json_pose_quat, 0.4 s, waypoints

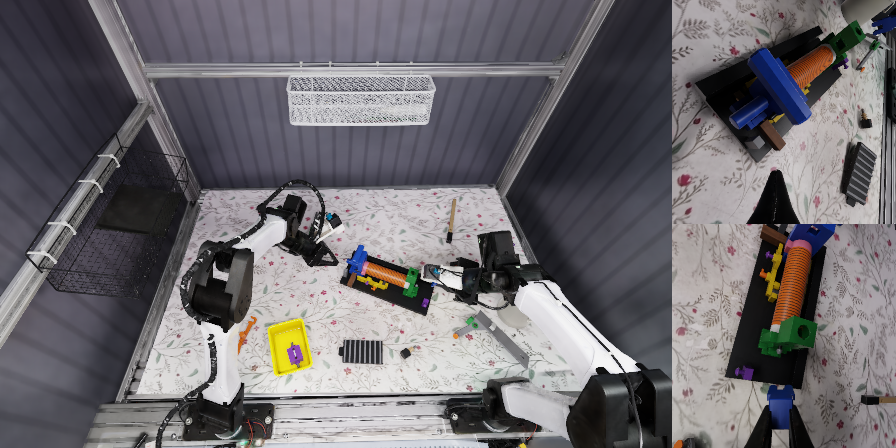R 278 -216 136, 42 42 -80, 91 -19 37, 15. L 370 58 98, -9 -74 -66, -81 -33 48, 0. Camera -123 62 872, 63 -1 -78, -2 -100 0
{"right": {"position": [0.278, -0.216, 0.136], "rotation": [0.019, -0.706, -0.635, -0.313], "gripper": 0.015}, "left": {"position": [0.370, 0.058, 0.098], "rotation": [0.381, 0.802, -0.435, 0.152], "gripper": 0.000}}

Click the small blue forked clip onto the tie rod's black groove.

{"right": {"position": [0.304, -0.200, 0.113], "rotation": [0.121, -0.805, -0.529, -0.238], "gripper": 0.000}, "left": {"position": [0.397, 0.055, 0.070], "rotation": [0.369, 0.696, -0.561, 0.255]}}
